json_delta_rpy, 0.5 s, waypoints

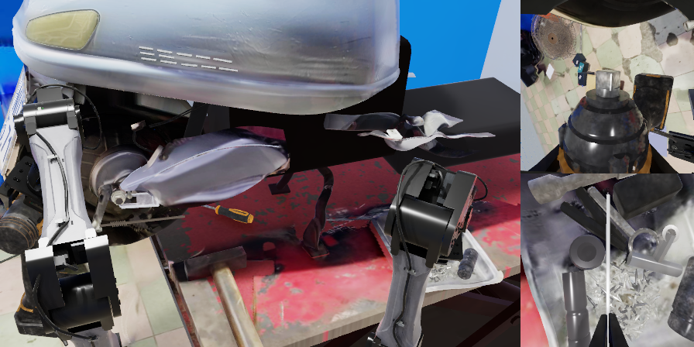R 316 -400 42, 44 -9 -89, -18 -98 1, 3. L 192 361 293, 23 50 -84, -13 -83 -54, 66. Camera -580 11 884, 83 -4 -56, -5 -100 0

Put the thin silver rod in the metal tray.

{"right": {"position": {"x": 4.2, "y": -2.6, "z": -5.4}, "rotation": {"roll": 1.0, "pitch": -0.8, "yaw": 0.0}, "grip": 0.00}, "left": {"position": {"x": 0.1, "y": -0.1, "z": 0.0}, "grip": 0.27}}
